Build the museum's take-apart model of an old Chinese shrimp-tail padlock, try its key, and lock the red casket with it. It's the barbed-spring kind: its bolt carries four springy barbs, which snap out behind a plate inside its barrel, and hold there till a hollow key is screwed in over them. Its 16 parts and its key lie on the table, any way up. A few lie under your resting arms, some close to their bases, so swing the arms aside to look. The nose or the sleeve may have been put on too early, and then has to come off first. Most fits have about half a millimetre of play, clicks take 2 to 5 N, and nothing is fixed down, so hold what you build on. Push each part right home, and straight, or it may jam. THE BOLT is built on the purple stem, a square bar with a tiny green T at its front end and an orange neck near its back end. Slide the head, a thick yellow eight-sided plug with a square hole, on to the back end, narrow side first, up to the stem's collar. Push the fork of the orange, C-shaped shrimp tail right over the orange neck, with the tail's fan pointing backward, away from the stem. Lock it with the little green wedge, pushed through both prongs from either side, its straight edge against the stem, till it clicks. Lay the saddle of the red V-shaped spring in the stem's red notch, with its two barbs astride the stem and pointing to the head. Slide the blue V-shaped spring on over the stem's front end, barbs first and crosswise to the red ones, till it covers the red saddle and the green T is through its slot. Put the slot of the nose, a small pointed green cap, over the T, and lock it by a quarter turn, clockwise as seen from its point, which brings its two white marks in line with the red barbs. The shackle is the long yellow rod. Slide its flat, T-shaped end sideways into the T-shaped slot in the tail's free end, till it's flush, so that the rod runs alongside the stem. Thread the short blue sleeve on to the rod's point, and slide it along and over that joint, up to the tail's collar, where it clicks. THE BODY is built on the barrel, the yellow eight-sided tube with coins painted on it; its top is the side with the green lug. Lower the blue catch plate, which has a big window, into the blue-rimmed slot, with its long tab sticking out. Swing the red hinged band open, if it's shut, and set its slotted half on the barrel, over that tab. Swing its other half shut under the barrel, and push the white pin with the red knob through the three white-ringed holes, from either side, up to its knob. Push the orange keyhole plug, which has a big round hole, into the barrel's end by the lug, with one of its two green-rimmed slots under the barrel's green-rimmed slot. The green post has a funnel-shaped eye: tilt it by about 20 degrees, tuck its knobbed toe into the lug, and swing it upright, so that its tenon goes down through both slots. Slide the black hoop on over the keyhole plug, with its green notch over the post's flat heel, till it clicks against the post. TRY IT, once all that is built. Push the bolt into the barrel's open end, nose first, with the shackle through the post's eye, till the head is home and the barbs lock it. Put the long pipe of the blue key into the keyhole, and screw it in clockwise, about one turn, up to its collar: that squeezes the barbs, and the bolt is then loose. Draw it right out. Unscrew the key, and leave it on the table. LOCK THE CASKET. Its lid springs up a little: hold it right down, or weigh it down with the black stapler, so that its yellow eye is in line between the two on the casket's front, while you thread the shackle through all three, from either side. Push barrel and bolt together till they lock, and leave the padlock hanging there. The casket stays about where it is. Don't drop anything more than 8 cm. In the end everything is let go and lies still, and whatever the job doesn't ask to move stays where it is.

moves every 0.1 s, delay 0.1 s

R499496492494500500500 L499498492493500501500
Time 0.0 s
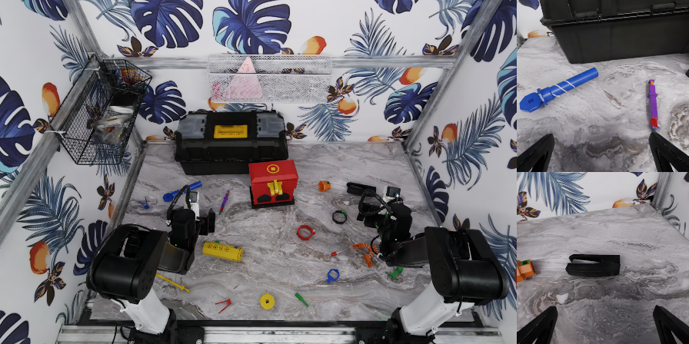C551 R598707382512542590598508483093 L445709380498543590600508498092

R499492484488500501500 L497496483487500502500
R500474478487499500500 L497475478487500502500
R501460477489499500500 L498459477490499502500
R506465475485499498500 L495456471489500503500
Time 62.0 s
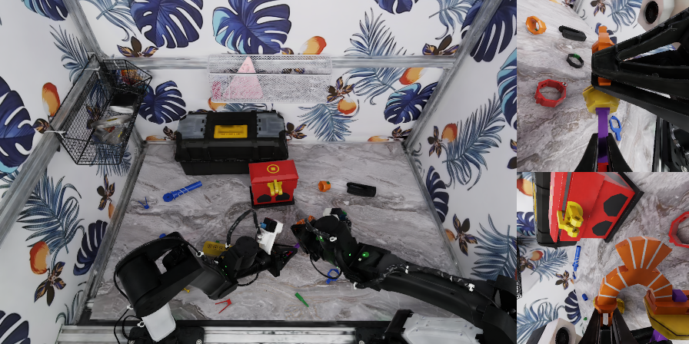C551 R523688349451555567547582467011 L524700339588528539548444432009

R501503499
R501503499
R501503499
R501502499
R501502499
R501502500
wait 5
R500501500500500500514
R500500500500500500513
R500500500500500500510
R499496502
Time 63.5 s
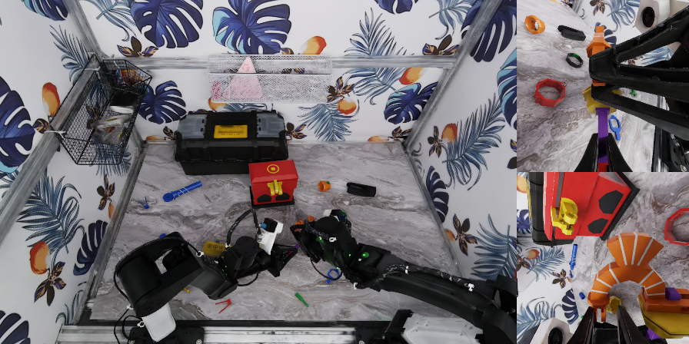C551 R524689348451557566548581466024 L525700339588528539548444432009

R499496502
R499496502
R499496502
R499496502
R499496502
R499496502
R499496502
R499496502
R499496502
R499496502
R499496502
R499496502
R499497502
R499497501
R499497501
R499497501
R499497501
R498498500
R499498500
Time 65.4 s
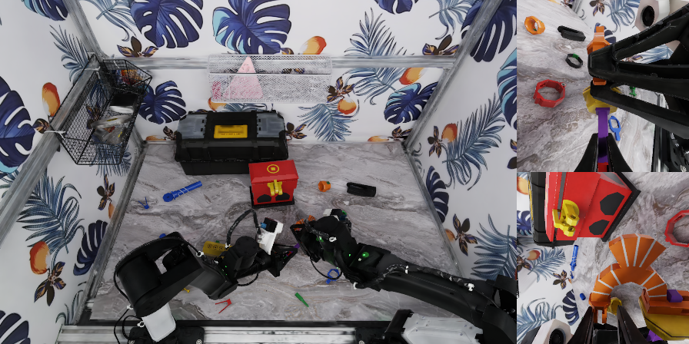C551 R524688349451556567548581467023 L525700339588528539548444432009

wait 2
R509499486499497495500 L503495506508507504492
R519499473497495490500 L505488512517514509492
R521501468496490483500 L505472524524516509492
R517510466495485476500 L501459532529517508492
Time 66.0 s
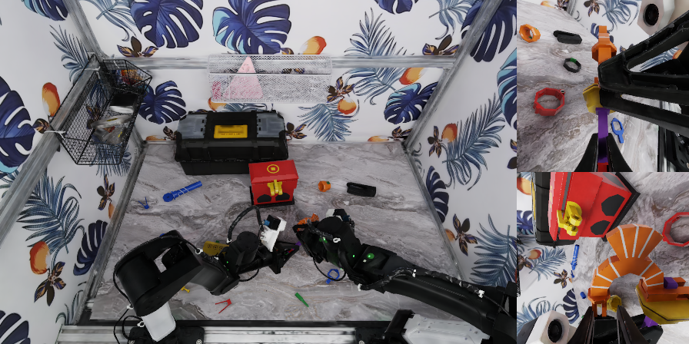C551 R526685347451556567549581468023 L526697342589528536546453425009

R508525470492480469500 L494446534531516506492
R503531472491477467500 L491445529532517506492
R500533474491474466500 L485447522531517507492
R500533474490472467500 L482448518530516508492
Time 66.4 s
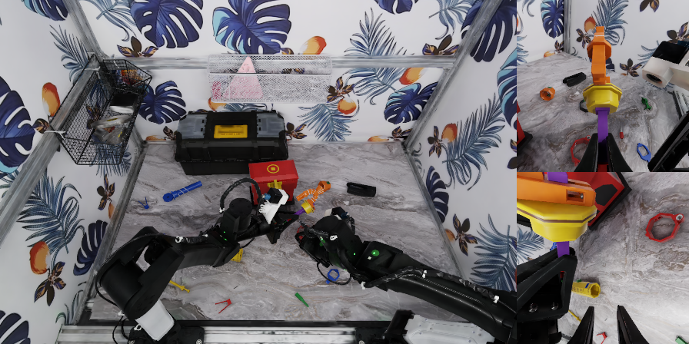C551 R527687341456570557571566474023 L524678358592517536539483409009

R502531473489470468500 L478447514530514508492
R503529472488470469500 L475444511529513507492
R504527469487468470500 L474448506527512506492
R506527468486468471500 L474453502524511506492
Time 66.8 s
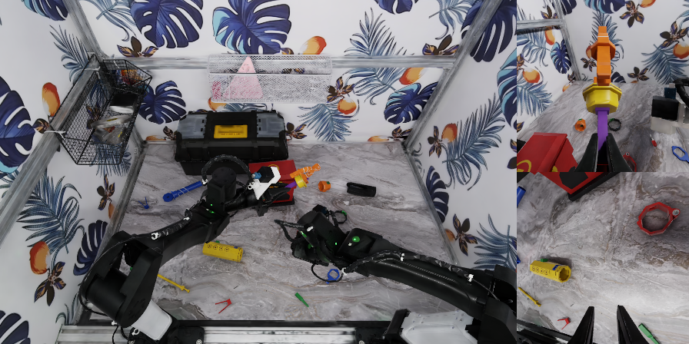C551 R524693337466585541591541490023 L517657368594509533531517407009

R509526467485467472500 L476459499519508505492
R511524466484467473500 L478461499516506503492
R512521465482467474500 L486476496509504502492
R512519464481467474500 L493489493503504502492
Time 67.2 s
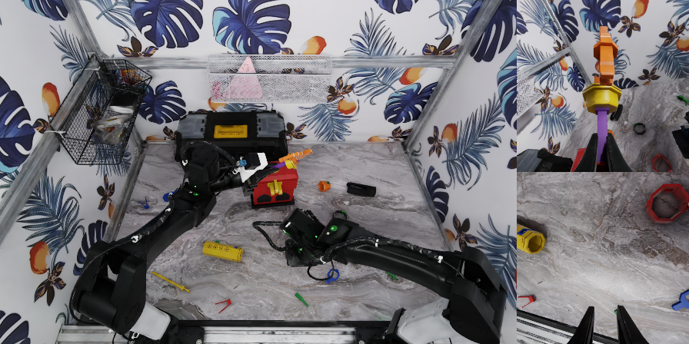C551 R523699332479595523597518515023 L509642372595504532527541413009

R514517463480467475500 L498500491498504502492
R517515462478467476500 L499502492497503502492
R516513464478468478500 L499500493497503501492
R515511466478470480500 L499499494497502501492
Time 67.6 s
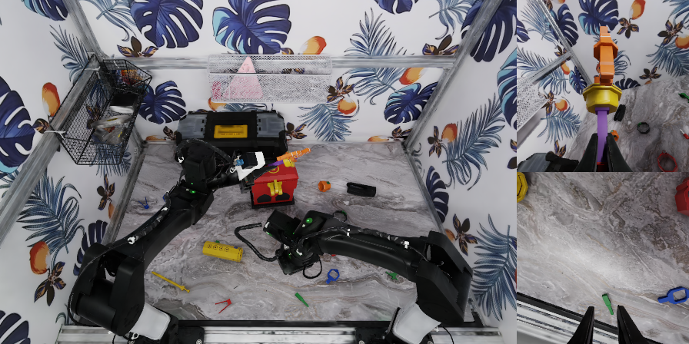C551 R522703327494600506591503542023 L509641371595504530526544414009

R513513468479473483500 L499498495498502500492
R513515469480476485500 L499497496
R516522470482482486500 L499497498
R518528471485487487500
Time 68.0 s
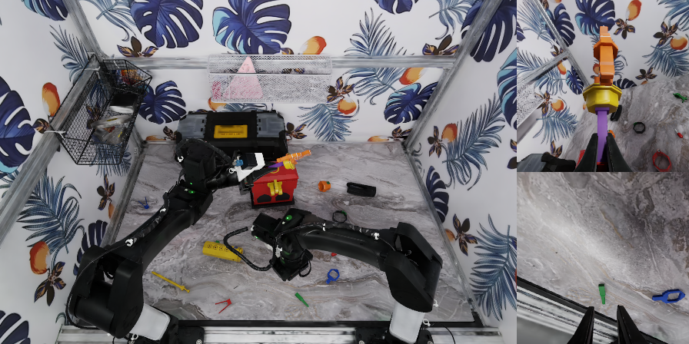C551 R521707323508599492578499562023 L508641370596505528524543413009

R517521475488492490500
R516513479490495492500
R514506483492497494500
R513504484493498494500
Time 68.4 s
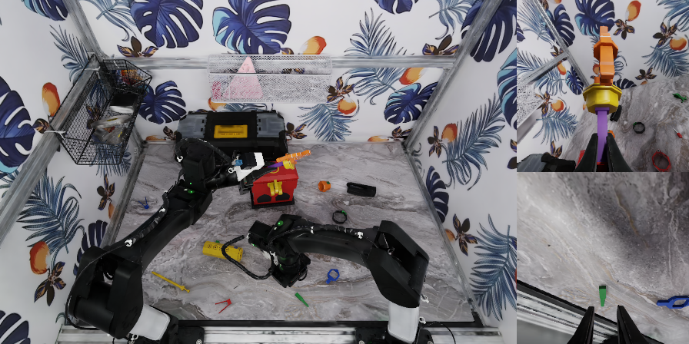C551 R522712320513598488573498568023 L508641370596505528523543413009

R514504484493499494500
R514504484493499494500
R513504485493499494500
R511502489495499495500
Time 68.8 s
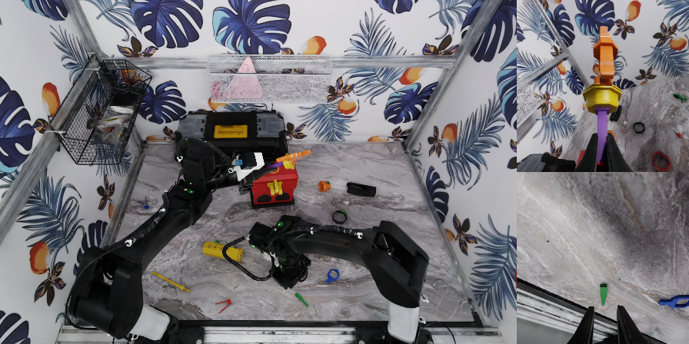C551 R523713318515598486573499568023 L508641370596505528523543413009

R507501493496499497500
R504500496
R502500499
hold
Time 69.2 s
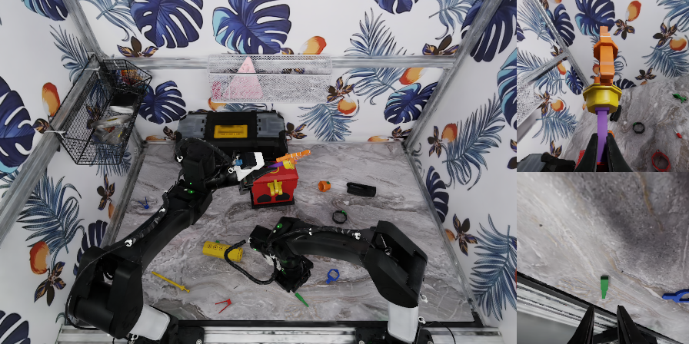C551 R525713316518597482572500569023 L508641370596505528524542412009

hold
hold
R501507499
R502513498
R502518498
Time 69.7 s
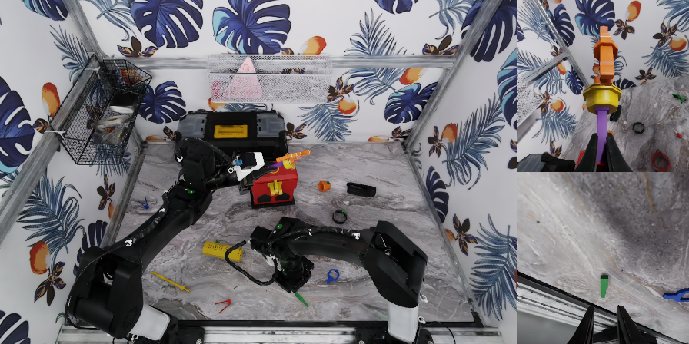C551 R526714315519596481572499569023 L508641370596505528524542412009

R498518499502500501500
R495514501502500502500
R493512502503500503500
R494510503503501503500
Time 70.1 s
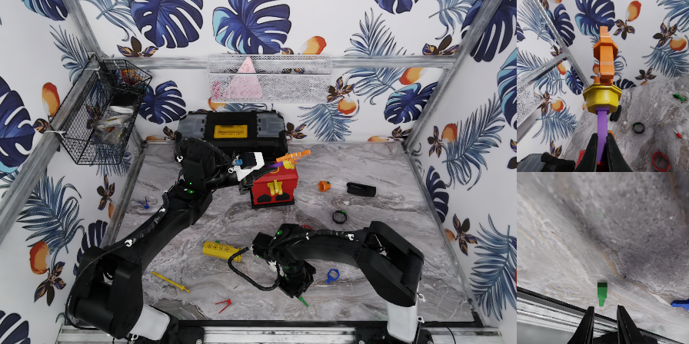C551 R528719314522595480572499570023 L508641370596505528524542412009

R495510502503501503500
R495510502502501502500
R495510502502501502500
R495510502502501502500
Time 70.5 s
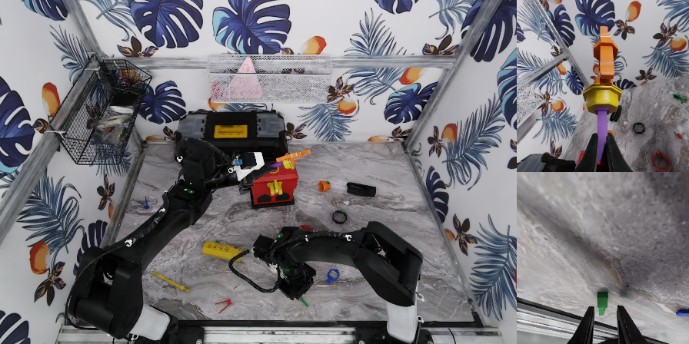C551 R529722313521596480571499570023 L508640370596505528524542413009

R495507502502501502500
R495504502502501502500
R494502503502501503500
R495501502502501502500
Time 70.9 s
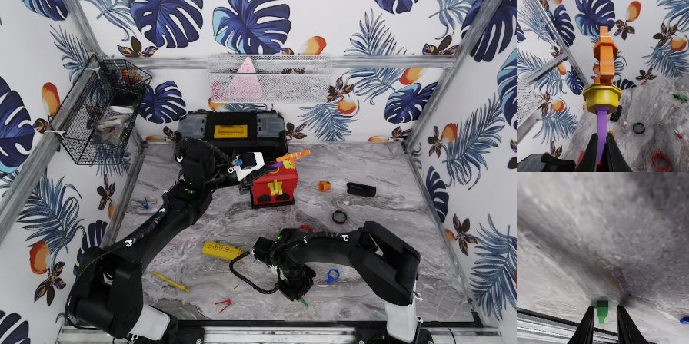C551 R529724313521596480571499570023 L508640370596505528524542413009

R495501502502501502500
R495500502502501502500
R495500502
R497500502
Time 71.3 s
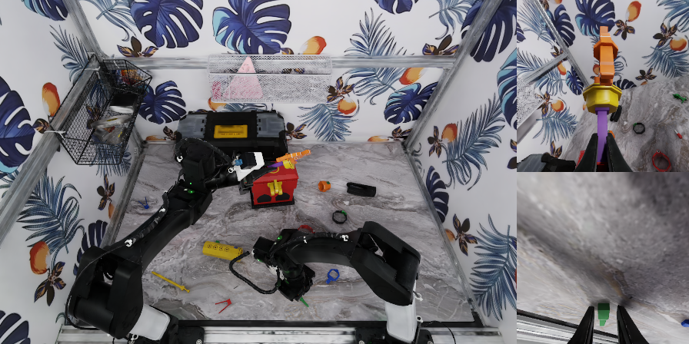C551 R528724313520596480571499570023 L508640370596505528524542413009

R497500502
R497499502
R497499502
R497499502
R497499502
R497499502
R497499502
R497499502
R497499502
R497499502
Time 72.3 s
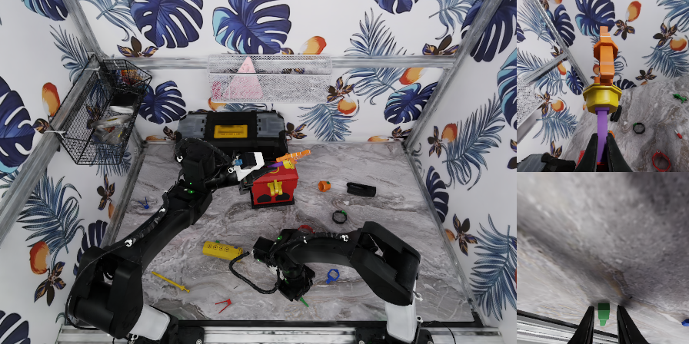C551 R528724313520596480572499569023 L508640370596505528524542413009

R497499502
R497499502501500501477
R497499502501500501477
R499499502501500501492
R500499502501500500492
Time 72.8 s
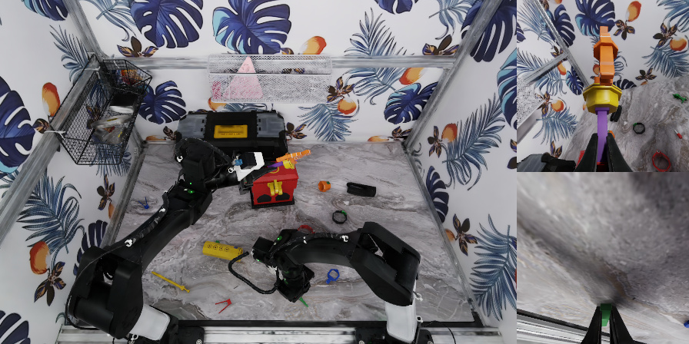C551 R528724313519596480572500569009 L508640370596505528524542413009

R500499501501500500492
hold
hold
hold
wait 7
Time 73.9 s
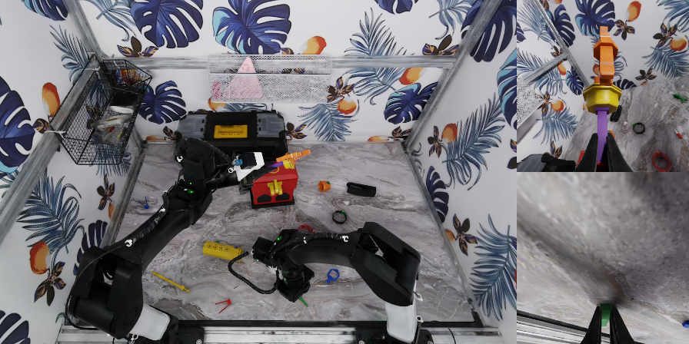C551 R528724313519596482572499569009 L508640370596505528524542413009

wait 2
R497482498497502503492
R494464496494504506492
R489457511493513516492
R488458524491521524492
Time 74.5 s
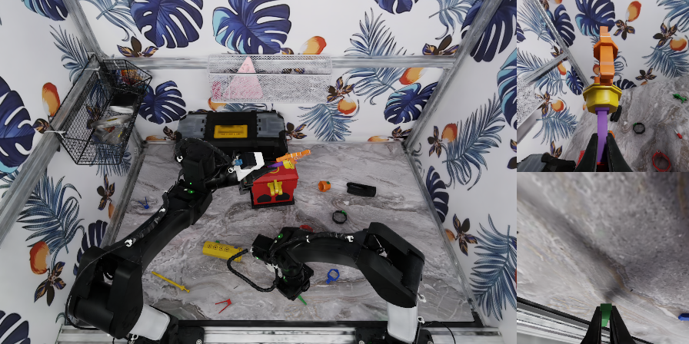C551 R525719314514597482573502568009 L508640370596505528524542413009

R496465538490527529492
R497470543490528531492
R499468545493526535492 L510510493503503499492
R502465545496524537492 L520520486506507498492
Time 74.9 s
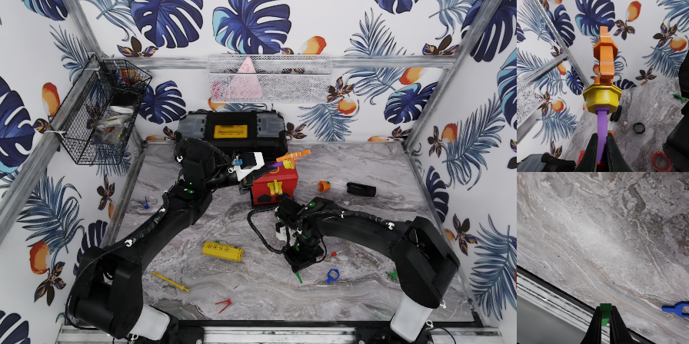C551 R525707329481596480586527544009 L508640370596504528524543413009

R509459547500523538492 L530540474505511499492
R512454550504521539492 L536555465503514500492
R519451548507519537492 L535560456502515500492
R523449546510517536492 L531557450504515499492
